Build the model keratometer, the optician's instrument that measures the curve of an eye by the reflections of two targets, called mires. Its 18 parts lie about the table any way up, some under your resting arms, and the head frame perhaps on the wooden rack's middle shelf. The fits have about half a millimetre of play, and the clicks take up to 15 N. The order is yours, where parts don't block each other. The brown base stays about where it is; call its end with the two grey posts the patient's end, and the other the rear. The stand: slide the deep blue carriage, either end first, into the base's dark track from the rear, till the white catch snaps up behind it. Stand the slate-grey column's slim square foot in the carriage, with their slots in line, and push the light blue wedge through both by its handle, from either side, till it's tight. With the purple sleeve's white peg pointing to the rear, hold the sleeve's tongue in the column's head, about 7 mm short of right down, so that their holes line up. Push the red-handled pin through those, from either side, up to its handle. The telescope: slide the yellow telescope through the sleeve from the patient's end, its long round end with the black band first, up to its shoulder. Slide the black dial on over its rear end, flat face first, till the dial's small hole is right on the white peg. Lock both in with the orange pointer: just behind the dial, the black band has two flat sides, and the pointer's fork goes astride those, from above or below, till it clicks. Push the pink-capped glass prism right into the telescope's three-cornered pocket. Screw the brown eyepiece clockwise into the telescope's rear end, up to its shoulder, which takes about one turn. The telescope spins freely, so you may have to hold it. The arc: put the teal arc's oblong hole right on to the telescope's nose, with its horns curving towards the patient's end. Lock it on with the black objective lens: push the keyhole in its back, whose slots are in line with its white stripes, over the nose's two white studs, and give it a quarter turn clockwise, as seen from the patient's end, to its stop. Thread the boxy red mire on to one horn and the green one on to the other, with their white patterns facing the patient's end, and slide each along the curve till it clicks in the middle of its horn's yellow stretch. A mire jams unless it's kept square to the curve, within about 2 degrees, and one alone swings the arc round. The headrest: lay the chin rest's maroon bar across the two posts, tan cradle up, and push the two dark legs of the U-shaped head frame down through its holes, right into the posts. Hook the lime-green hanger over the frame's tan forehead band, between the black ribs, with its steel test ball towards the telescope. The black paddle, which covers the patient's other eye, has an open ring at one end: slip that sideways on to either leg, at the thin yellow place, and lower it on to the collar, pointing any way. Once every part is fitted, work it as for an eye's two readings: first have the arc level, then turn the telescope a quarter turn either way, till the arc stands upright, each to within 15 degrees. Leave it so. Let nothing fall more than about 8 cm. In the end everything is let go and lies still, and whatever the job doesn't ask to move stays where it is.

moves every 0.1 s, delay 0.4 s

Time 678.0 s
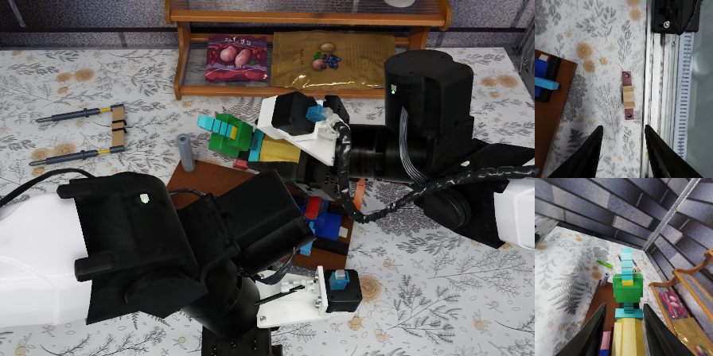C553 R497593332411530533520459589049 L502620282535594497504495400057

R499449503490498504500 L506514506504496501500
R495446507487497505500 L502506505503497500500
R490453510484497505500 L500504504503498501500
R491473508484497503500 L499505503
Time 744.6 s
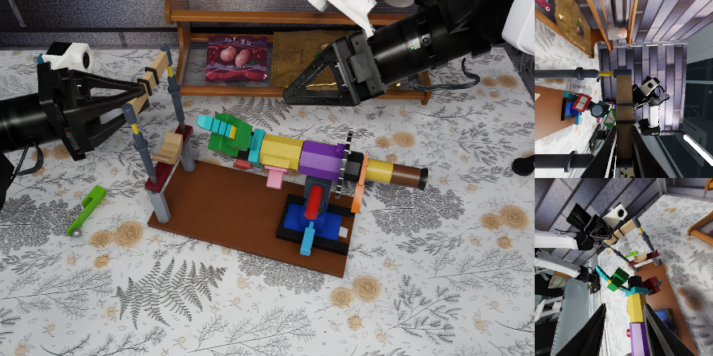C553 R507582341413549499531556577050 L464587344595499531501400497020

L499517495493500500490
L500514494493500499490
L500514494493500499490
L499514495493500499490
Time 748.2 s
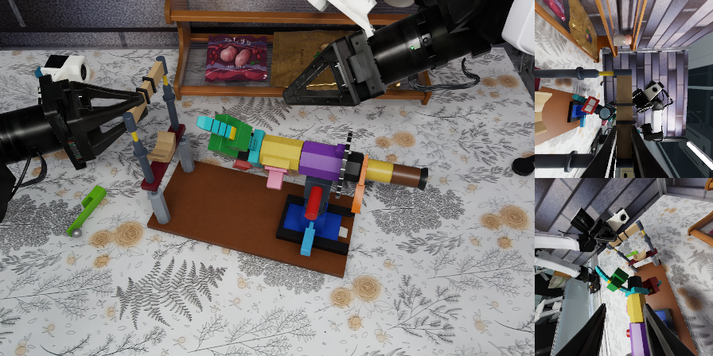C553 R507582341413549499531556577050 L462591345593501537502400499019

L507477492503506498490
L506477493503506498490
L506477493504506498490
L507477492503506498490
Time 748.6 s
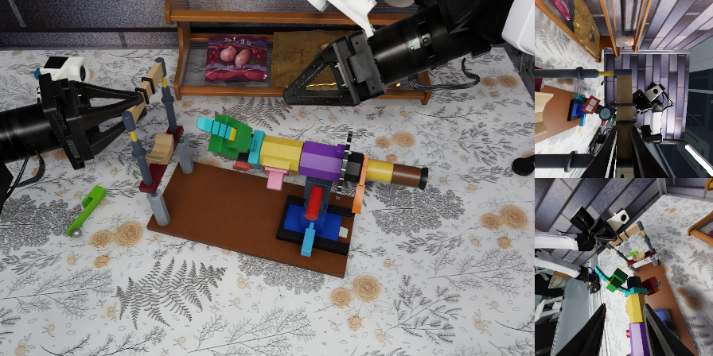C553 R507582341413549499531556577050 L462591345593503537502400503019

L506478492503506498490
L506481493503506498490
L506487493503505499490
L504496496502503500490
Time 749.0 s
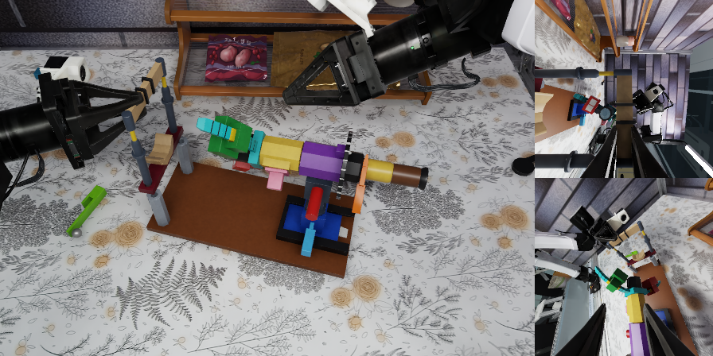C553 R507582341413549499531556577050 L462591345593503537502400503019

L497499507506496501490
L491499514510491502490
L491498515510491502490
L492498515510491502490
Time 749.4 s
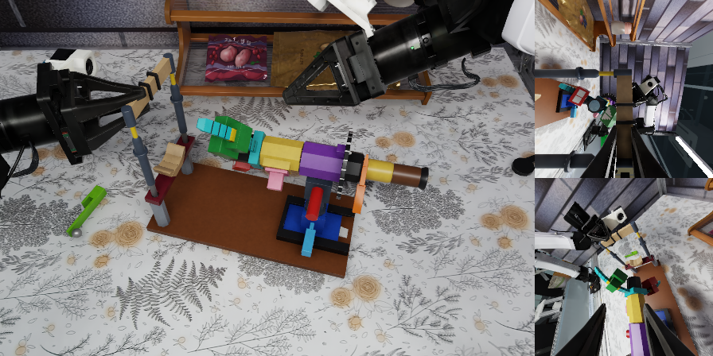C553 R507582341413549499531556577050 L465586341596501527499400508019

L494499513509492502490
L497499510507494501490
L498500507504496501490
L498501504
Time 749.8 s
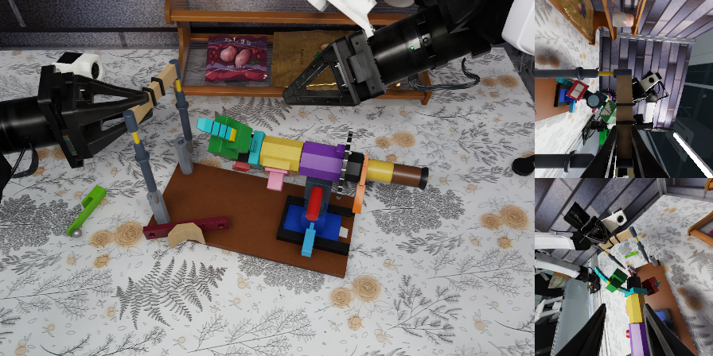C553 R507582341413549499531556577050 L466586340597501524499400509020

L499503502
L500503501
L501502500
hold
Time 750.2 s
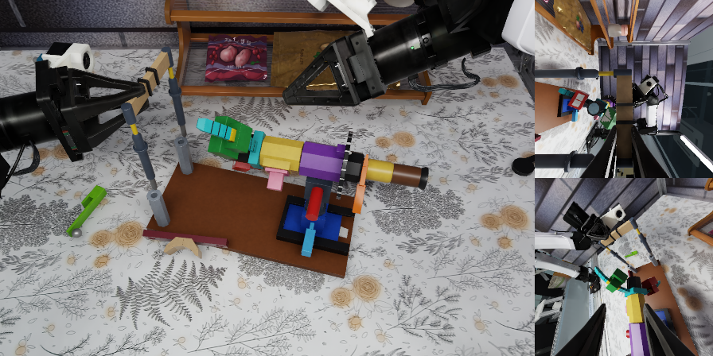C553 R507582341413549499531556577050 L464585343595500531500400500020

hold
hold
hold
hold
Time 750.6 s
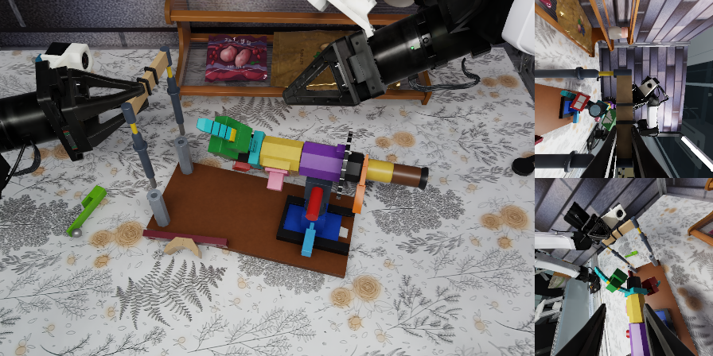C553 R507582341413549499531556577050 L464586343595501532501400500020

hold
hold
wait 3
L500489500
L500478500
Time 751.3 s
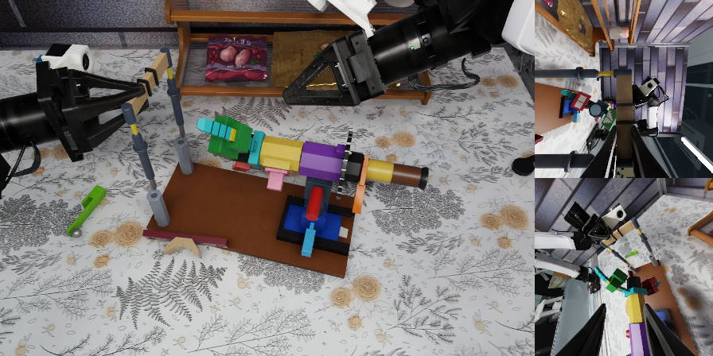C553 R507582341413549499531556577050 L464586343595501532501400501020

L499466506501497501490
L499456509503495502490
L497467522504488505490
L494485535504483508490
L495501529501485507490
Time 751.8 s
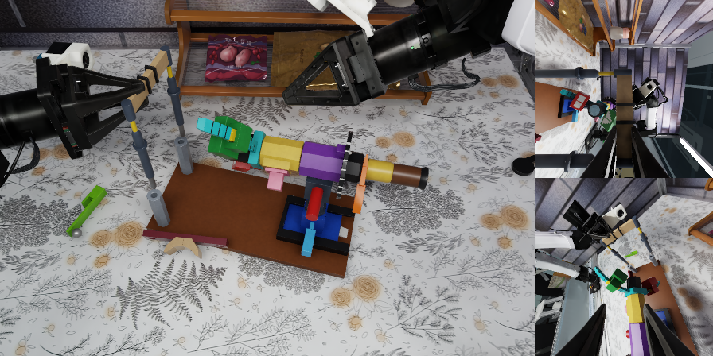C553 R507582341413549499531556577050 L464584344595501532501400503020

L493514533500483511490
L491522537500482514490
L489525542502480518490
L487528542502480520490
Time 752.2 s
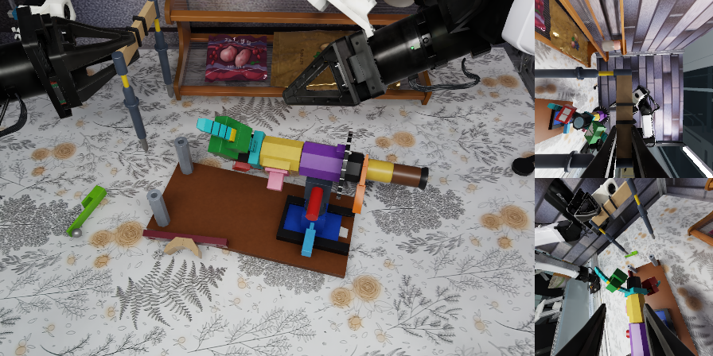C553 R507582341413549499531556577050 L463573351591503541504400498020

L485532538502481523490
L484533535502483525490
L482534530501485526490
L481534527501486527490
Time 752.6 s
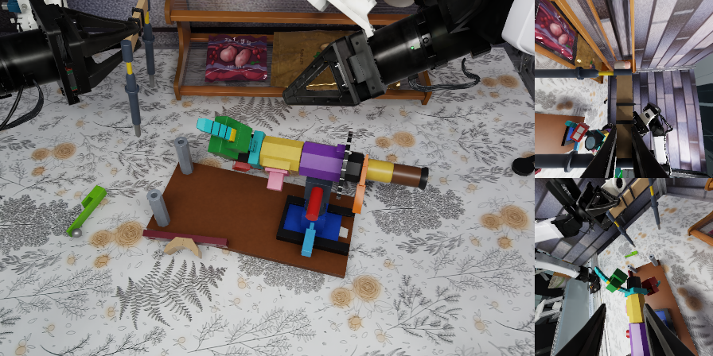C553 R507582341413549499531556577050 L461578361582514556516401501020

L480535523500488528490
L480536520499490529490
L480536517499492530490
L479535515498493530490
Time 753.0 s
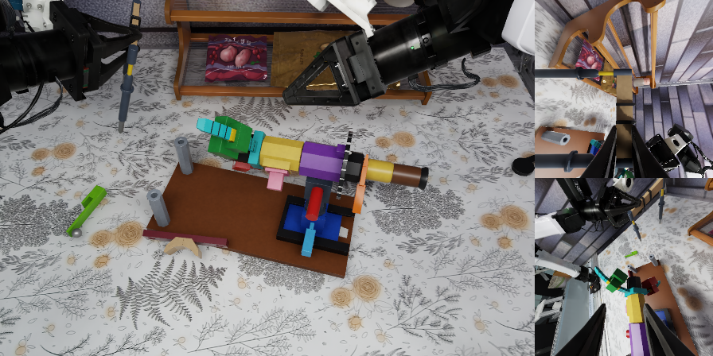C553 R507582341413549499531556577050 L457588371567531568537407506020

L479534512497495530490
L478533510496496530490
L478533507496498530490
L478532505495499531490
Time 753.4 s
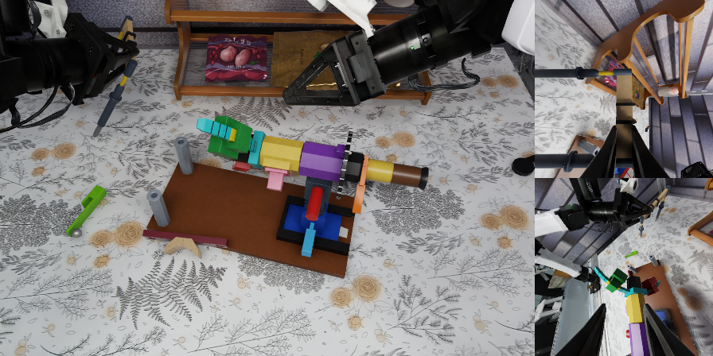C553 R507582341413549499531556577050 L452599377550548572559420513020

L478533502494500531490
L477531501494500531490
L477531500493501530490
L476531499492502530490
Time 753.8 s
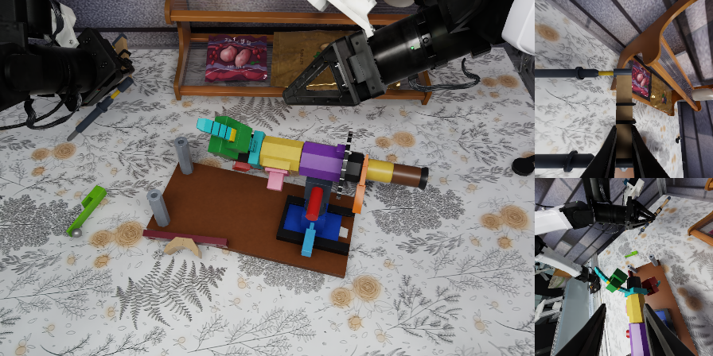C553 R507582341413549499531556577050 L446609380532563570577439519020

L476533498491503530490
L476535496491504530490
L481536496493503523490
L486534498495502516490
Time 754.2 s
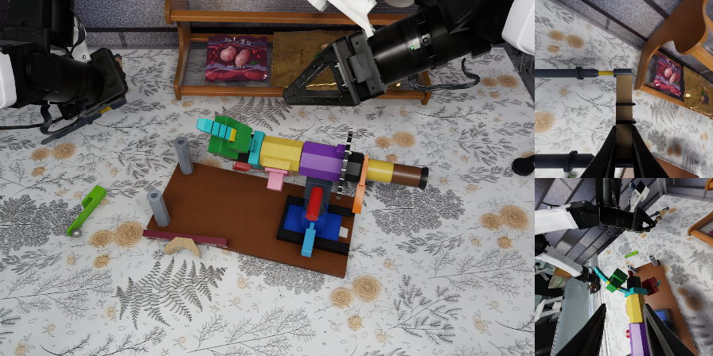C553 R507582341413549499531556577050 L441619380514575565591464522020

L490530499498501511490
L493525499499501508490
L495523498500501506490
L497520498500501504490
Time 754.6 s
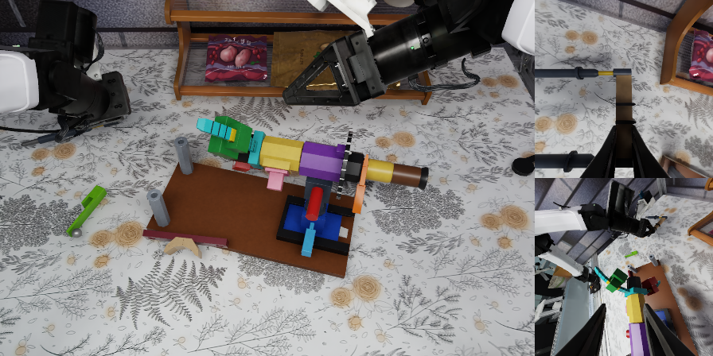C553 R507582341413549499531556577050 L436629379498581558597487521020

L498517499500500503490
L498517498500500503490
L498517498500500503490
L498516497500500503490
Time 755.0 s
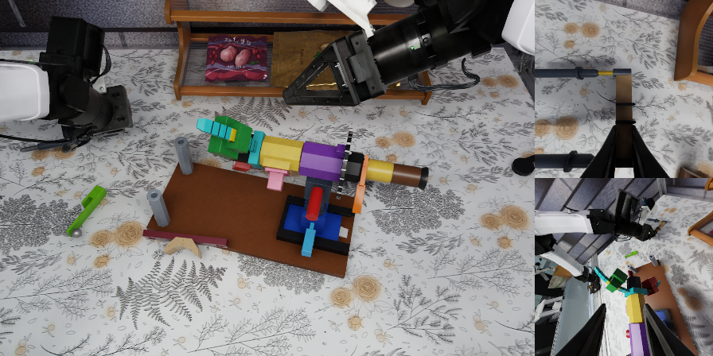C553 R507582341413549499531556577050 L434635379495582557598493520020

L498516497499500503490
L498515497499500503490
L498514497499500503490
L498514496499500503490
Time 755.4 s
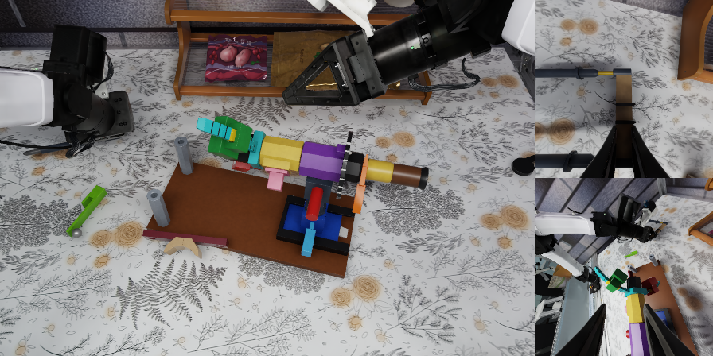C553 R507582341413549499531556577050 L434638379495582558598493520020

L497513496499500503490
L497512495499500503490
L497511495499500503490
L497511495499500503490
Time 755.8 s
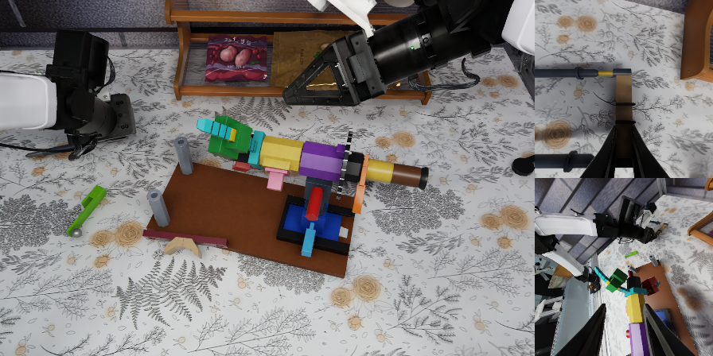C553 R507582341413549499531556577050 L434639380495581558598493519020

L497510496499500503490
L497510496499500503490
L498509496498500503490
L499506497
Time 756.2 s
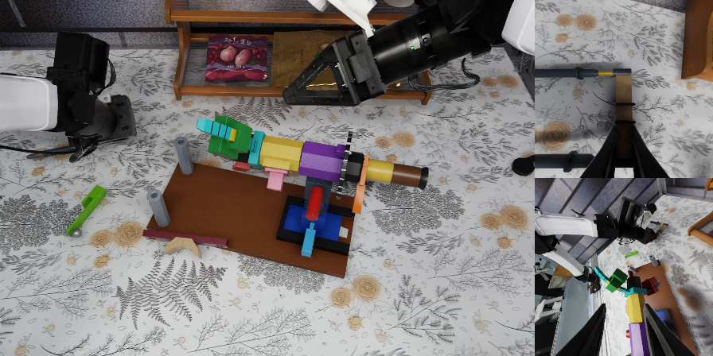C553 R507582341413549499531556577050 L434640380495581558598493519020

hold
hold
hold
hold
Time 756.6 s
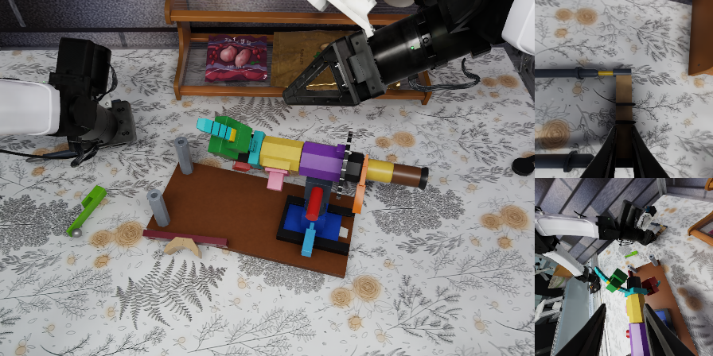C553 R507582341413549499531556577050 L434642379493582557598495519020

hold
L500501500
L500503500
L500504500
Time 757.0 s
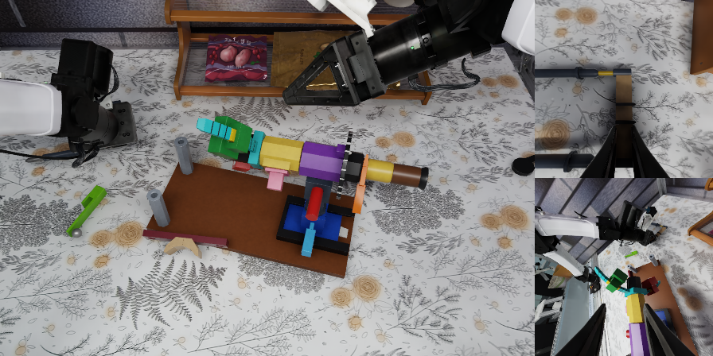C553 R507582341413549499531556577050 L434643379492582557598496519020

L500504500
L500503500500500500521
L500502500501500499521
L501501501501500499518
L501502499
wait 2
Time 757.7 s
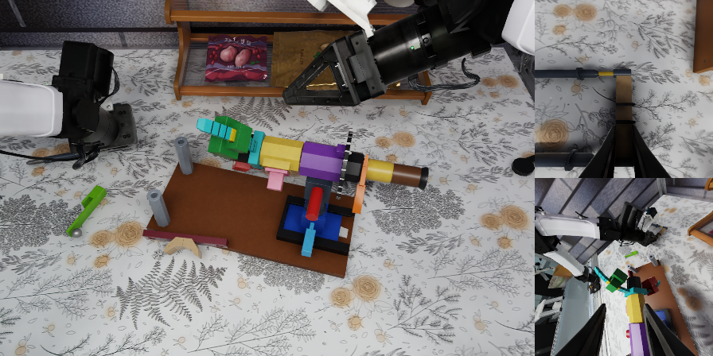C553 R507582341413549499531556577050 L434643379492582557598496519030

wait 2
L501493493
L502484487
L505470479
L508454475
L516441470503501499539
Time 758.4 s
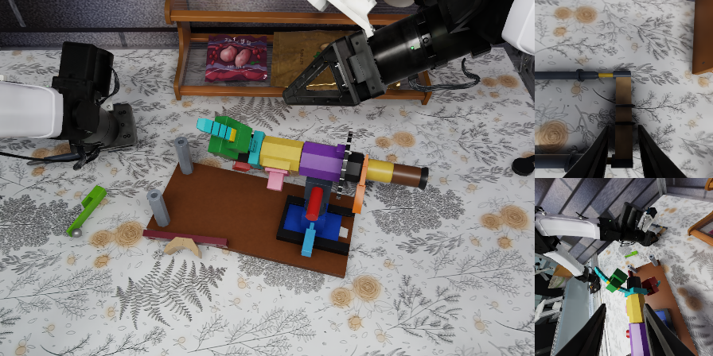C553 R507582341413549499531556577050 L434644379492581557598496519039

L522439465503502500539
L528448455501502501521
L530457448500502501500
L524470448499502502500
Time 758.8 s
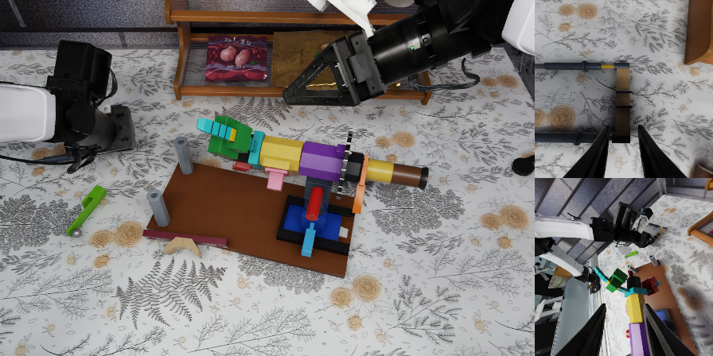C553 R507582341413549499531556577050 L435638373493582557598496518048

L518478451499501502500
L513482456499500502500
L506488469
L506490469501499502500
